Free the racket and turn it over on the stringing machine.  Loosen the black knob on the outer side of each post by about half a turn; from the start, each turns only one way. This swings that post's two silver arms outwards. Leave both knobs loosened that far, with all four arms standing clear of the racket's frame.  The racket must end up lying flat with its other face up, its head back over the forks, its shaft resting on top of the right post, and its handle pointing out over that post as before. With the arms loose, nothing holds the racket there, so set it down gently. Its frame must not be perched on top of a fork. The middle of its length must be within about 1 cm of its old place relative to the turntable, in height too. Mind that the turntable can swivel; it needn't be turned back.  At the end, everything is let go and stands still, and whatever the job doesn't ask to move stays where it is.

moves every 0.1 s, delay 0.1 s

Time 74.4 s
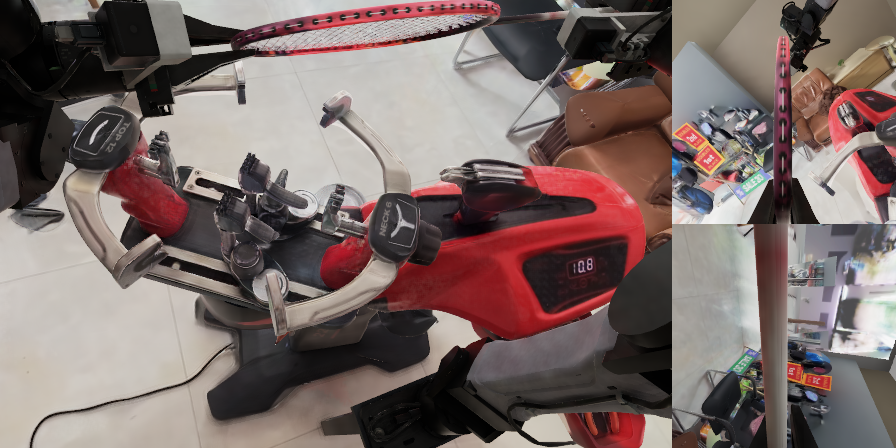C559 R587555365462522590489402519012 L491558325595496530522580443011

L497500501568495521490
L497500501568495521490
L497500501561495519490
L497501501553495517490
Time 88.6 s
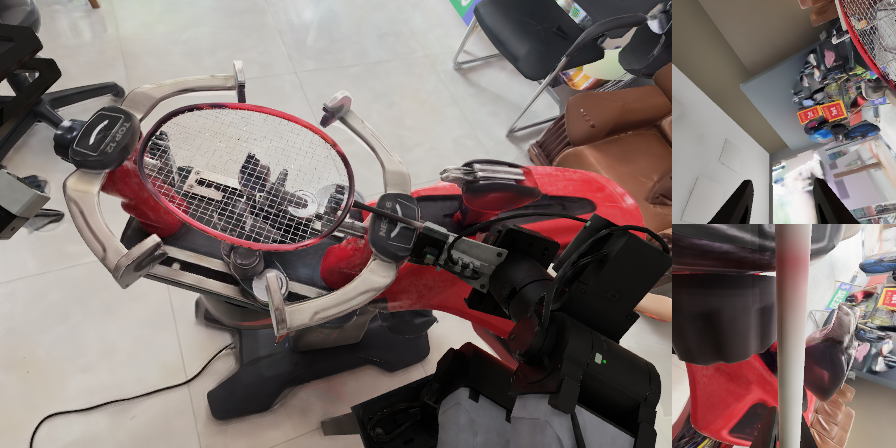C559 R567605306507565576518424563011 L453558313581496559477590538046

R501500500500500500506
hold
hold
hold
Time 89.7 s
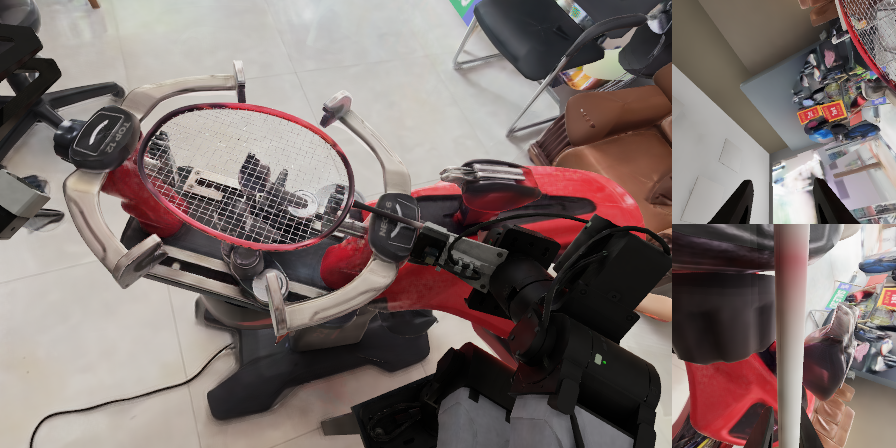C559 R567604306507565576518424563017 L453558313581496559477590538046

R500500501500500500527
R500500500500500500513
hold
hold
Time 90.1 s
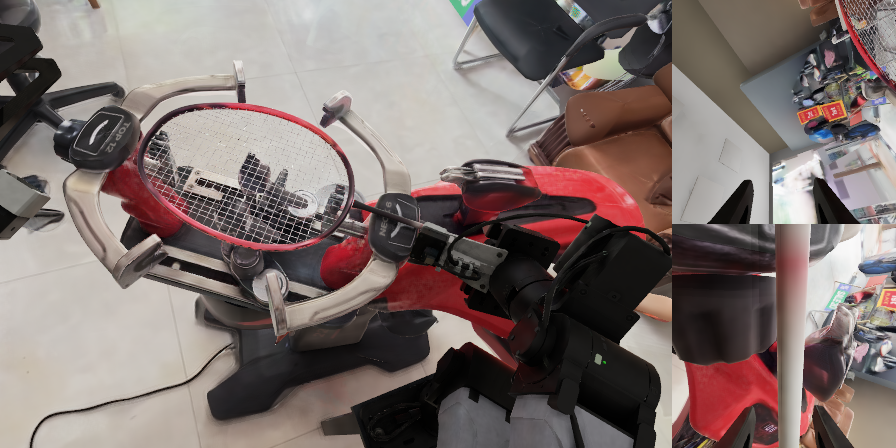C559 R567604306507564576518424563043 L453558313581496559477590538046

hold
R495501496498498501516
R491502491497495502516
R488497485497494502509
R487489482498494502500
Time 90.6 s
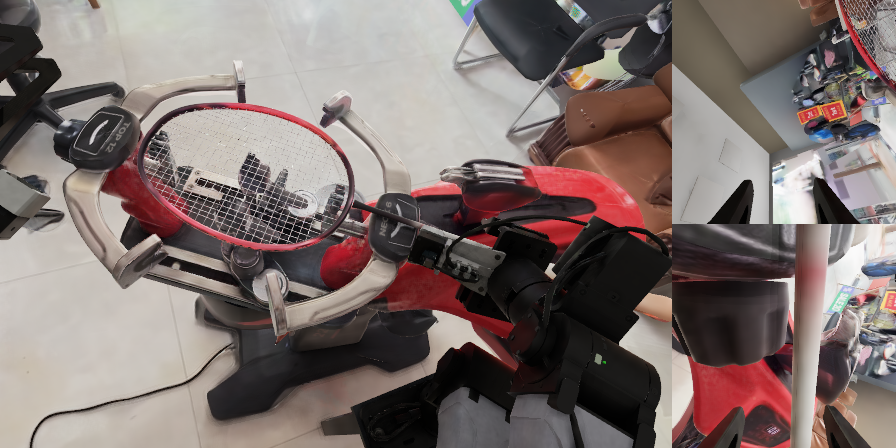C559 R566606304504567574519427566059 L453558313581496559477590538046

R489475483501495500500
R492465484503497499500
R496462488504499498500
R498463492503500499500
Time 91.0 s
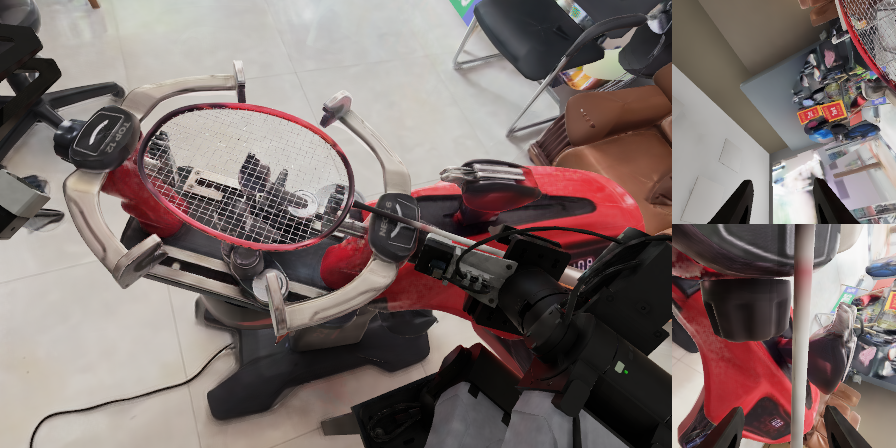C559 R566599299506566575519426564059 L453558313581496559477590538046

R496466496501499500500
R497469498500499500500
R498474499
R499479500501500499500
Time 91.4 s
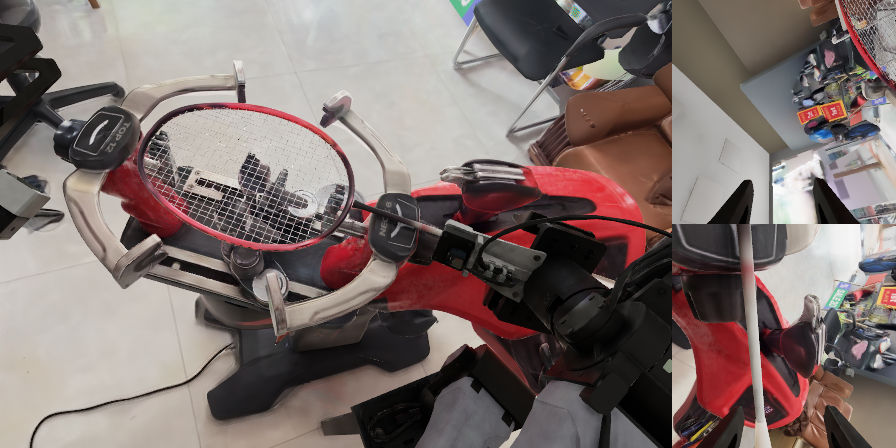C559 R567589299507565576519425563059 L453558313581496559477590538046

R498487499
R498491499
R498493498
R498493498
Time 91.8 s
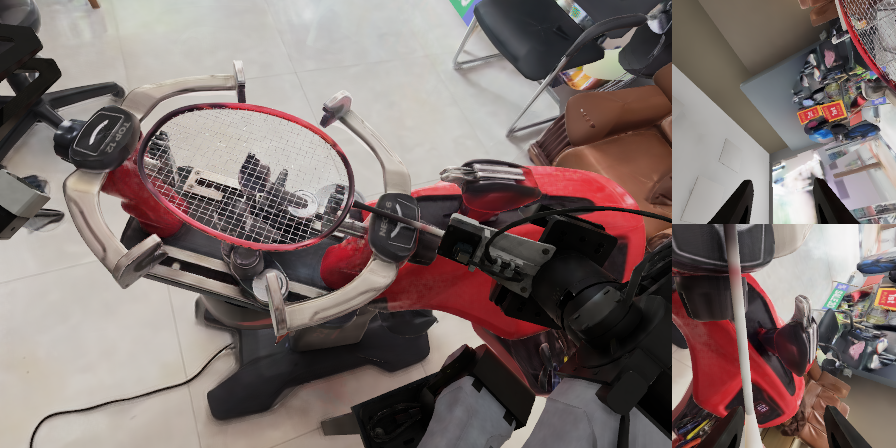C559 R567588299507565576518424563059 L453558313581496559477590538046

R499492498
R499492498
R500494498
R500498499
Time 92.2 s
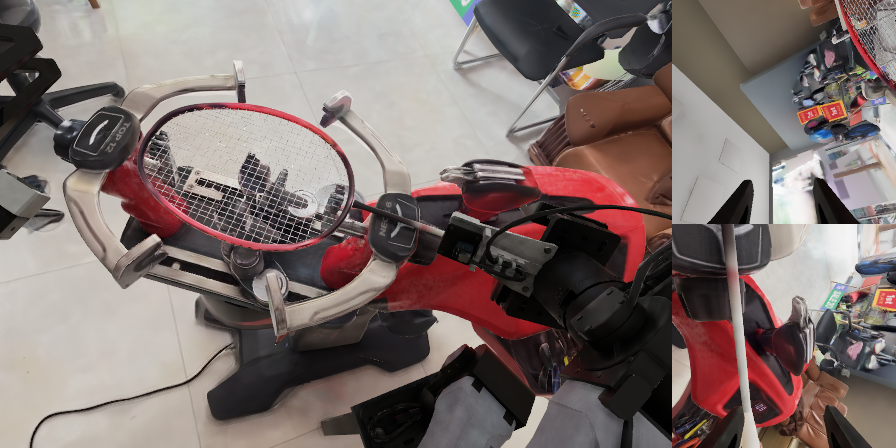C559 R566586299507564576517424562059 L453558313581496559477590538046

hold
hold
hold
hold
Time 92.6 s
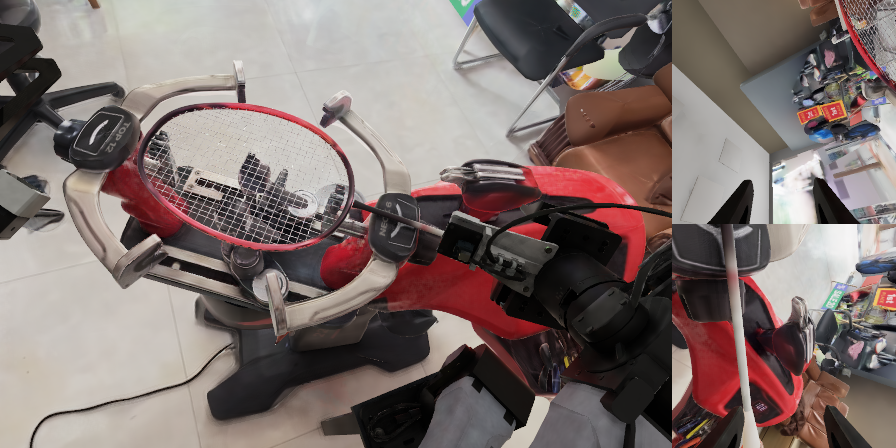C559 R566586299507565576519424563059 L453558313581496559477590538046

hold
hold
hold
hold
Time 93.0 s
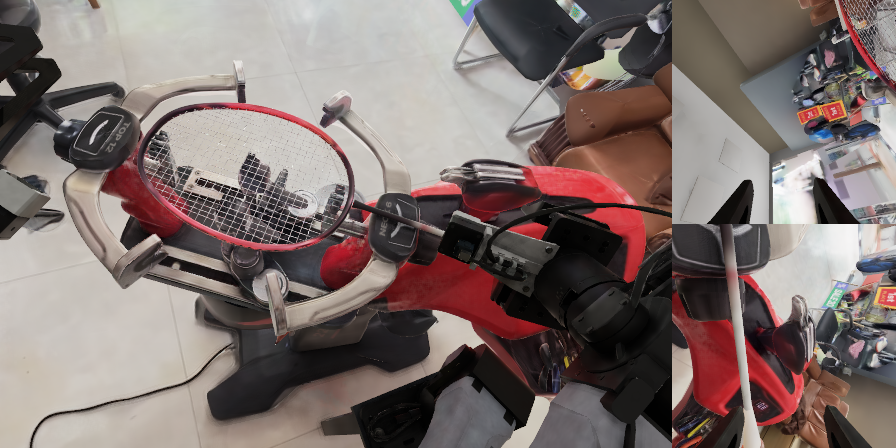C559 R566586299507565576519424563059 L453558313581496559477590538046

hold
hold
hold
hold
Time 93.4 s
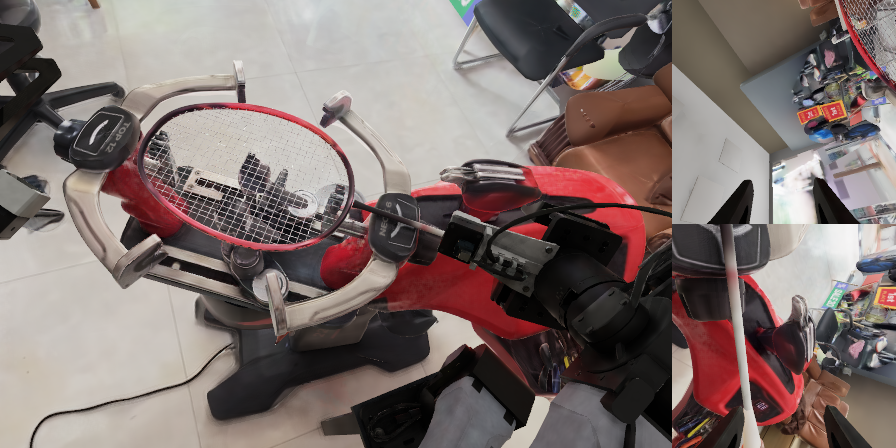C559 R566586299507565576519424563059 L453558313581496559477590538046

hold
hold
hold
hold
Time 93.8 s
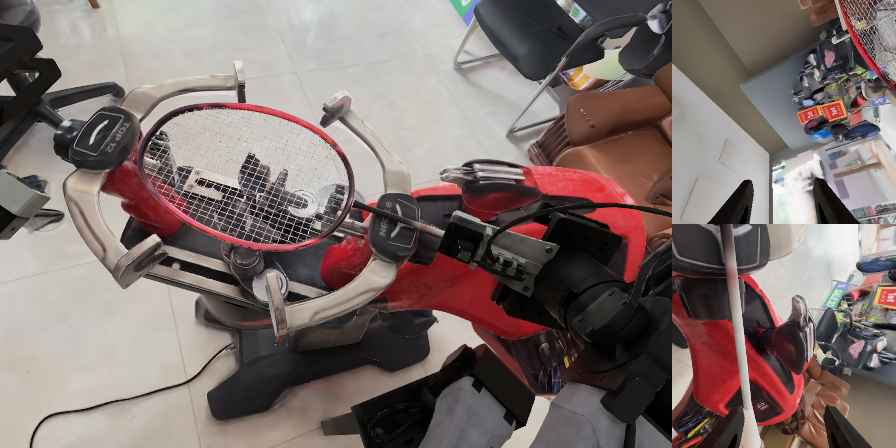C559 R566586299507565576519424563059 L453558313581496559477590538046

done
